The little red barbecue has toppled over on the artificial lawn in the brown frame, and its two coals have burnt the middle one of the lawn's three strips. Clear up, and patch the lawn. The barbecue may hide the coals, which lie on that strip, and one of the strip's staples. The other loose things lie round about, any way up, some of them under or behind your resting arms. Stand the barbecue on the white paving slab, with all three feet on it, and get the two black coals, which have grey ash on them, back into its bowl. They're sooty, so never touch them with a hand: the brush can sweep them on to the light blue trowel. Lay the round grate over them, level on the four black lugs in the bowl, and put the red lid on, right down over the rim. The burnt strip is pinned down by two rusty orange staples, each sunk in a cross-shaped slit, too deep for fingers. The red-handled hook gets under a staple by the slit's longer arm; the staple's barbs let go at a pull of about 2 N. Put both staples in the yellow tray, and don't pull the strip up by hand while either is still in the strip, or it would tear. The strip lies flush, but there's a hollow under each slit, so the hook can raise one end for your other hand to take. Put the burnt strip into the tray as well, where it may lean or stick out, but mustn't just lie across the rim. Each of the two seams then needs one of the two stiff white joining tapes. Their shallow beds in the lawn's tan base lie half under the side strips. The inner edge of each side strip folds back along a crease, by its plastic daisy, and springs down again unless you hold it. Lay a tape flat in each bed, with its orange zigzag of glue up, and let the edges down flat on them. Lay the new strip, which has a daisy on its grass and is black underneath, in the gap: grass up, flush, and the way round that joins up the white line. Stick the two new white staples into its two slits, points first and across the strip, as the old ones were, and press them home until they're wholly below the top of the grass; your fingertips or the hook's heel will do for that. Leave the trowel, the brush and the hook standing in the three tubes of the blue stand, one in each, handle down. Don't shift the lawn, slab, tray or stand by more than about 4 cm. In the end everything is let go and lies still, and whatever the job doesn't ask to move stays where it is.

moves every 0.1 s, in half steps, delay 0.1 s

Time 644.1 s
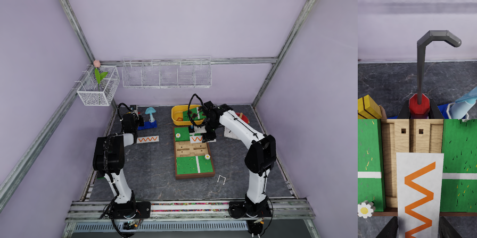C550 R533687363473596500493498600045 L432687413502528596600500498020

L501486504507500500490
L501488504507500500490
L499488503507500500490
L502488503
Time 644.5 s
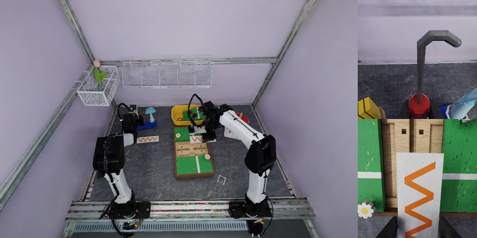C550 R533687363473596500493498600045 L432686413502527596600500498020

L501490502
L499490503
L501490504
L501488504
L501488504
L501488504
L501488504
L501488504
L501490504
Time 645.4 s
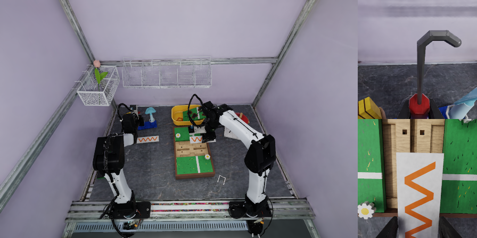C550 R533687362473596499493499600045 L432686413502526596600500498020

L499492503
L501496502
hold
hold
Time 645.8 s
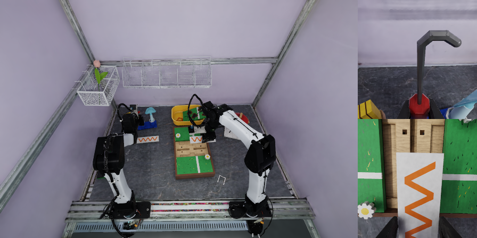C550 R533687362473596499493499600045 L432685413502525597600500498020

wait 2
L501504502
L501508502497500499490
L501512502
L501514502
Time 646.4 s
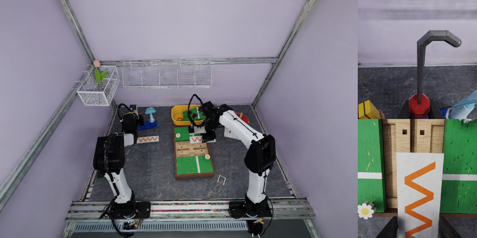C550 R533687362473596499493499600045 L432685414502525597600499498020

L501516502
L499516503
L499514503497500499490
L499514503
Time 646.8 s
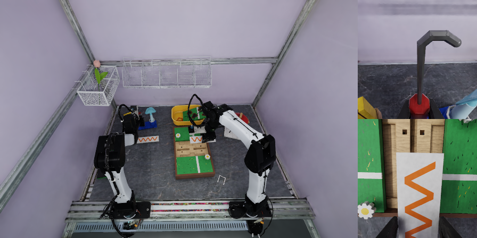C550 R533687362473596499493499600045 L433688414502526596600499498020

L499514503
L499516503497500499490
L499520503
L499522503496500501490
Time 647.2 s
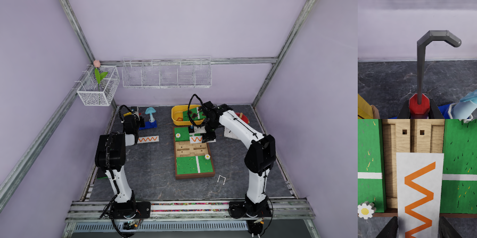C550 R533687362473596499493499600045 L432691414502528596600499498020

L499528503
L499528503
L499522503
L499518503498500501490
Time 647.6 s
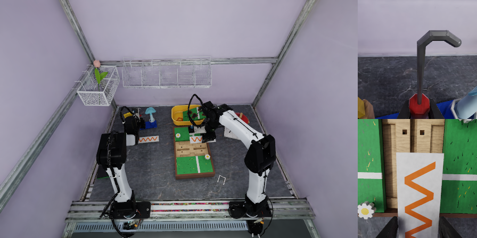C550 R533687362473596499493499600045 L432696415502530595600499498020

L501514502
L499516503
L499518503
L498518501498500501490
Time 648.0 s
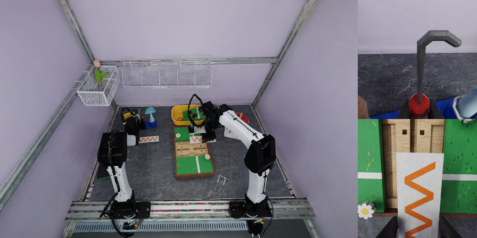C550 R533687362473596499493499600045 L433699415502531595600499498020

L498516501
L498510501
L498504501
hold
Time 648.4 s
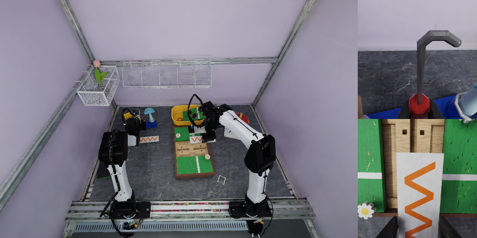C550 R533687362473596499493499600045 L433701415502532595600499498020

hold
L498502501498500501526
L498500501498500501526
L497500499498500501518
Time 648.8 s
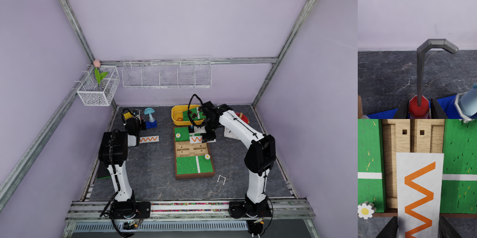C550 R533687362473596499493499600045 L433701415502531595600499498035

hold
L498500501
L498498501501500502500
L498494489
L500490478
L498490458
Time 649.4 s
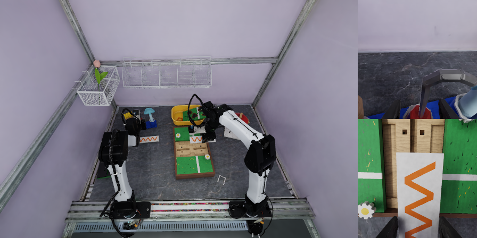C550 R533687362473596499493499600045 L433701415502531595600499498044

L499478445498500501500
L501468437496504501500
L504468435492506503500
L523480431483514504500
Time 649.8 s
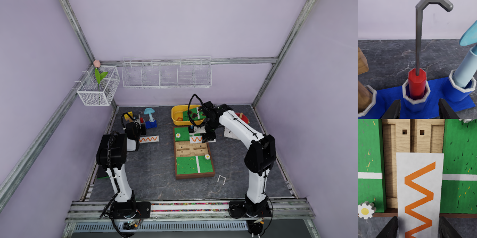C550 R533687362473596499493499600045 L434703406503535594600498498044

L540500424473520504500
L536506442476518504500
L550494449481522503500
L564484452485526503500
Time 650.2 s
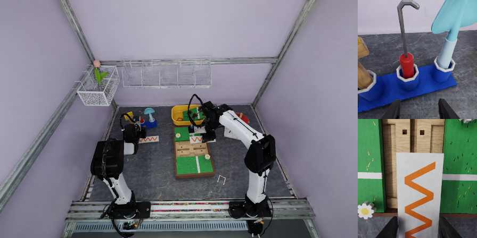C550 R533687362473596499493499600045 L437701397508542591600499492044

L576472448486530505500
L582466447491530504500
L582468447491530504500
L580478443489530505500
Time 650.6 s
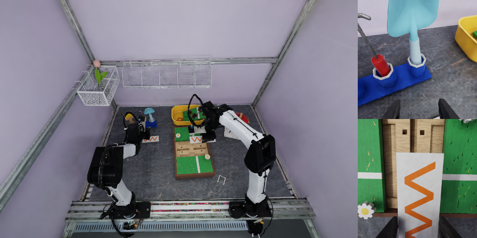C550 R533687362473596499493499600045 L448696392519544588598500479044

L580484443489530505505
L581486445489532505505
L579488446491530504500
L579490446492530506500
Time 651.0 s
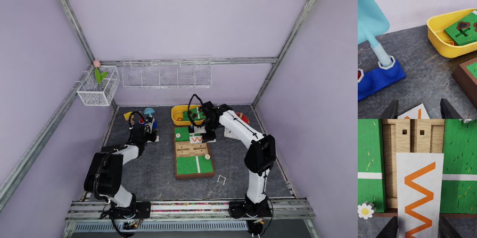C550 R533687362473596499493499600045 L462693386531546583594501465048

L581490448493530504500
L573492451495528503500
L572496453495528503500
L566498455495526503500
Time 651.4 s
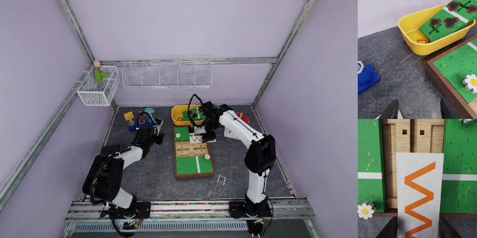C550 R533687362473596499493499600045 L475692380542548577588502452048

L554498461495522503500
L544500465495520503500
L536502471495516503500
L534502472497514502500
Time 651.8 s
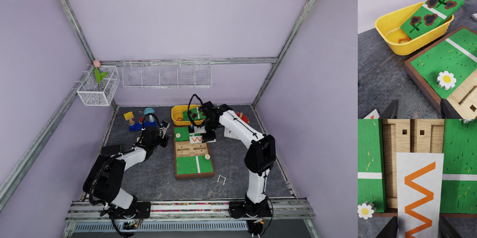C550 R533687362473596499493499600045 L484693375549550572582502443048

L528502476496512501500
L521506478494510502500
L516508482494510502500
L516510482494510502500
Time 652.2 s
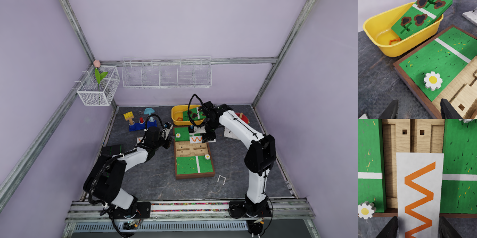C550 R533687362473596499493499600045 L488693373552550569579502439048

L516512482492510503500
L513512484493508504500
L513512484493508504500
L513512484495508503500
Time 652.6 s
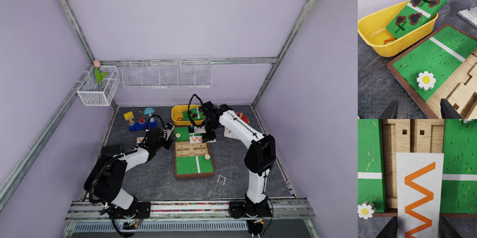C550 R533687362473596499493499600045 L490694372554551567578501437048

L508510487495506503500
L505508489495506503500
L500506490495504503500
L500506490495504503500
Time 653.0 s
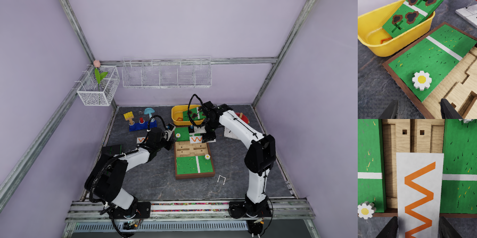C550 R533687362473596499493499600045 L491694371554551566577501436048

L500506490495504503500
L502506492495504503500
L502506492495504503500
L502504492
L503502493
L503500493
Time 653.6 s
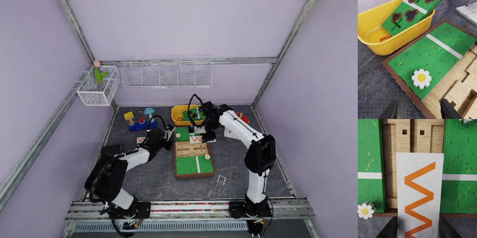C550 R533687362473596499493499600045 L491695371554552566577501436048

L503500493
L503500493
L503500493
L501498494
L502498496
L502494499
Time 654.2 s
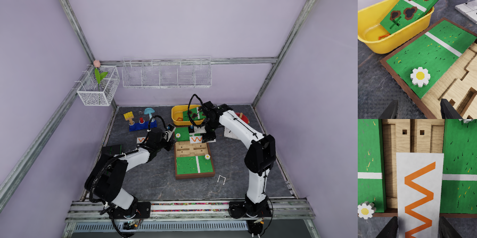C550 R533687362473596499493499600045 L491696370554554565576501435048

L503492501
L501492502
L501490502
L508496509
L514502517
L522510526
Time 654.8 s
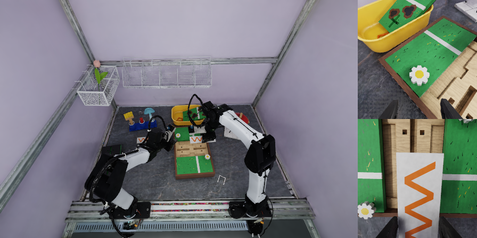C550 R533687362473596499493499600045 L491697370554554564576501435048

L524510532
L520500530505498497500
L517492532507498496500
L516488530508496494500
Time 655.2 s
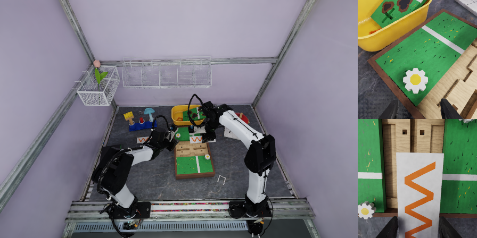C550 R533687362473596499493499600045 L495701372555557561575500433048

L512488528508496494500
L511492524507496496500
L510492525505496497500
L512492528505496497500
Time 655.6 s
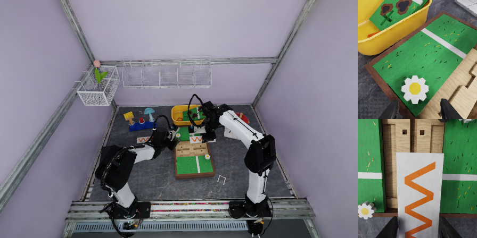C550 R533687362473596499493499600045 L496702374556556562574500433048

L509490523505496497500
L507492522505494497500
L506492520505494497500
L505490521505494497500
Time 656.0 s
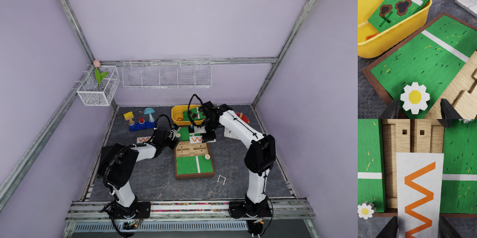C550 R533687362473596499493499600045 L498703376556555562574500433048

L502488518505496497500
L500486517505496497500
L500486514505496497500
L500486514505496497500
L500486514505496497500
L500486514505496497500
L500488514505496497500
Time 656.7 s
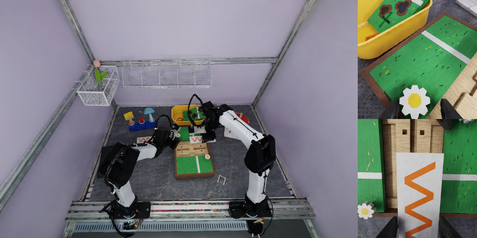C550 R533687362473596499493499600045 L498703376556555562574501433048

L499490513503496498500
L498494511
L497496507
L497498507
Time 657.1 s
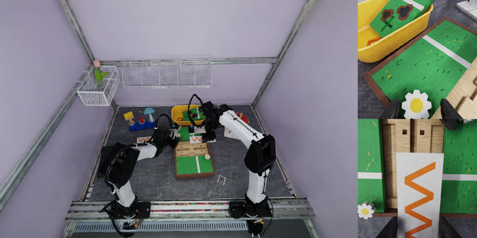C550 R533687362473596499493499600045 L499702377556554563575501433048

L496500505
L496500505
L496500505
L496500505
L496500505
L498500504
hold
L498500501500498500495
L498500501500498500495
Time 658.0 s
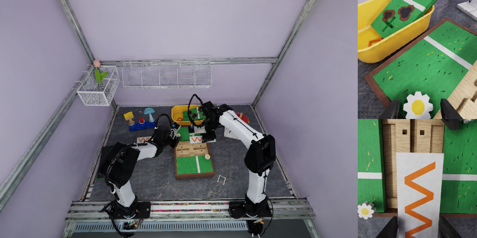C550 R533687362473596499493499600045 L499702378555554564575501434048

L498500501500500500495
L498500501500500500495
L498500501500500500495
L500500500502500499495
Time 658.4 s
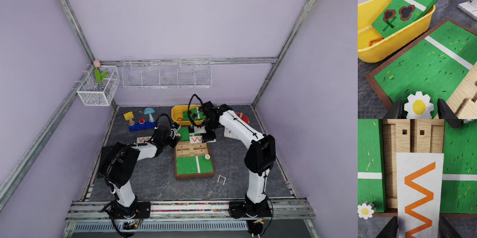C550 R533687362473596499493499600045 L498702378555554564576501434041

L500500500502500499495
L500500500500500500495
L499502498500500500495
L499502498500500500495
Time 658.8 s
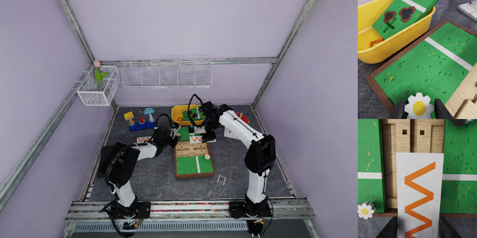C550 R533687362473596499493499600045 L499702378555553564576501434034

L499502498500500500495
L499502498500500500495
L499502498500500500495
L499502498500500500495
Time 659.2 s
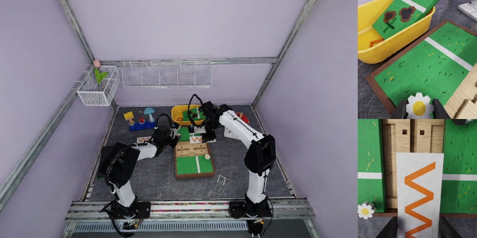C550 R533687362473596499493499600045 L499702378555553564576501434030

L499502498500500500508
hold
hold
hold
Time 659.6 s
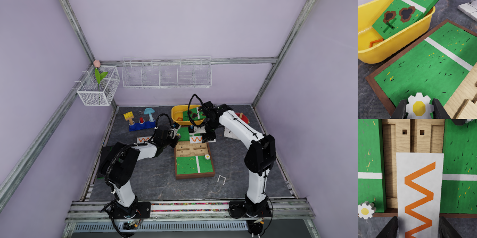C550 R533687362473596499493499600045 L499702378555553564576501434030

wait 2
L499510491488502496500
L502516484477502494500
L503520479463502489500
L505522475448502484500
L504518478443502480500
L504518478442500479500
L504518481442500479500
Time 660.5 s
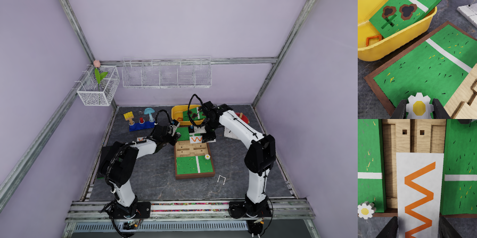C550 R533687362473596499493499600045 L499700380558557558576489436030

L505516482445498479500
L503516483445498479500
L503516486446496481500
R489504502 L503514486446496481500
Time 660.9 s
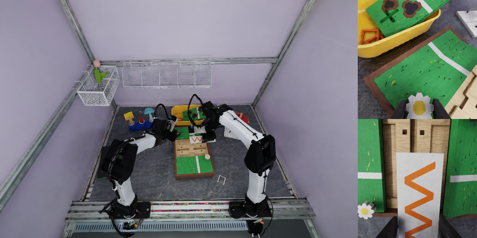C550 R533687362473596499493499600045 L498699382561561551576472441030

R479508505 L502516489446494481500
R461516507 L502516489447492483500
R450524512 L500516490447492483500
R447526514 L500516490447490483500
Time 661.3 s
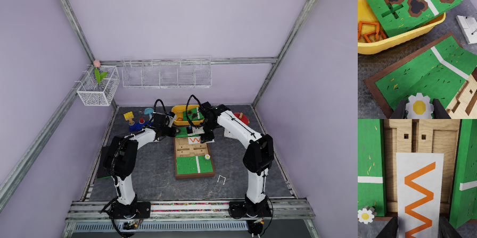C550 R530689362473596498491500600045 L498698385564563543576458450030

R448526516 L502518492448490484500
R454522517 L500518493448488484500
R457520519 L499520491448488487500
R468514517 L499520491448488487500
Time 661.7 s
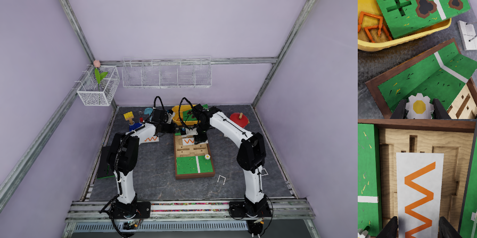C550 R522693363473596497490501600045 L498698389566566537575446462031

R477512516 L499520491448488487500
R489506512 L499522491449486489500
R495504511 L497522492450486490500
R497502509 L498522494453486491500
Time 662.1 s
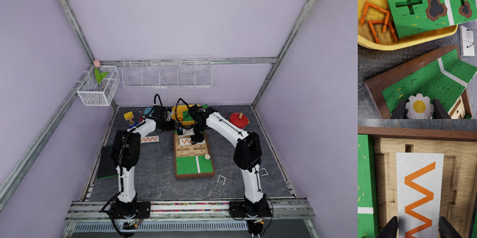C550 R518694364473596497491500600045 L498698392567568530574437477031

R498502508 L498522497456488491500
R498502508 L499520498461490493500
R498504508 L499518498467492494500
R498504508 L499516496473494496500
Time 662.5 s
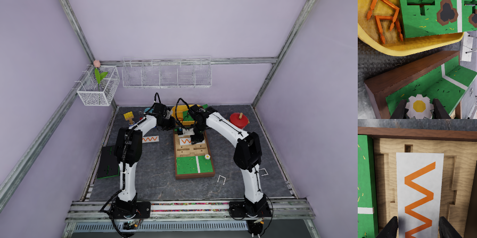C550 R518694364473596497491500600045 L498700395568569525573432491030

R498502508 L501512497481496496500
R498504508 L500510500483496497500
R498504508 L500508500486498497500
R498504508 L501506502489500498500
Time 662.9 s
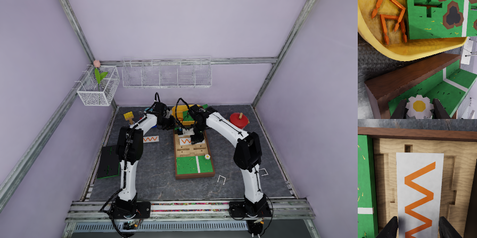C550 R518694364473596497491500600045 L498701396568570523572431497030

R498504508 L501504502493500497500
R498504508
R497502507
R498502504
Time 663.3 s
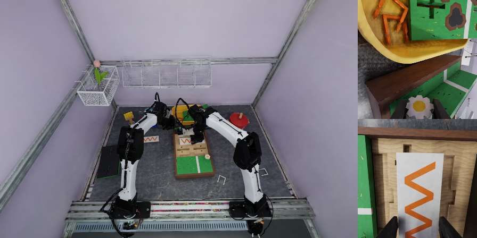C550 R518695364473596498492500600045 L498701397568570522572431499030

hold
hold
hold
hold
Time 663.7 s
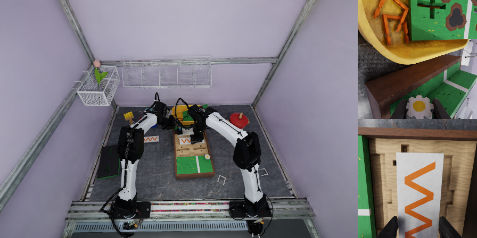C550 R518695365473596499492499600045 L498701397568570522572430500030

hold
L502498496
L502498496
R500506507
R498514516
R497526528
R498534540
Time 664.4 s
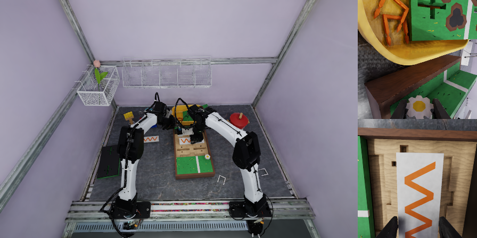C550 R517696365474596498492500600045 L498701397568570521571430500030

R500524532
R503520529
R504514527
R503510522
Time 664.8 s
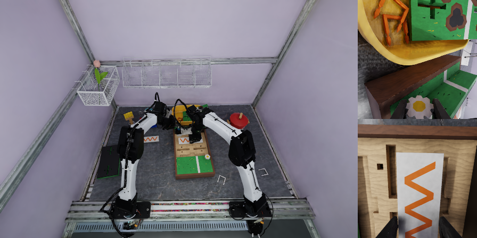C550 R516701369474597498493501600045 L498701397568570521571430500030

R503514522502498503490
R504518517
R503514515502498503490
R503516512502498503490
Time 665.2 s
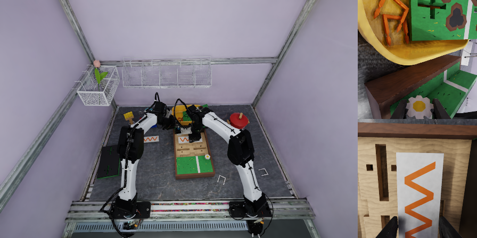C550 R516703372474596499493499600045 L498701397568570521571430500030

R504520509502498503490
R506526508
R506526505501498502490
R507524507
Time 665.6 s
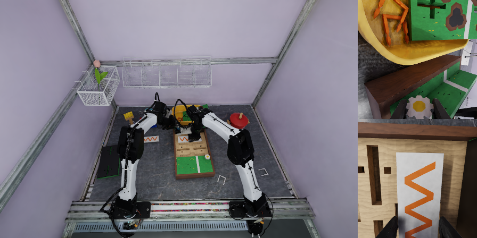C550 R515704373472596501493497600045 L498701397568570521572430500030

R508520504
R508514502
R510512500
R511512498
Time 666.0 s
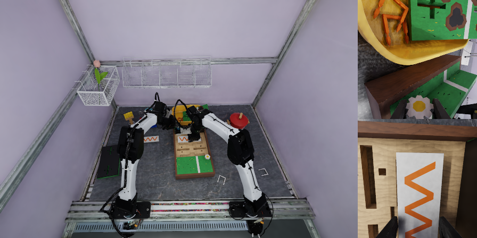C550 R515705374471596503493495600045 L498701397568570521572430500030

R511512498
R511512498
R511512498
R511512498
R511512498
R511512498
R509512496
R507508496
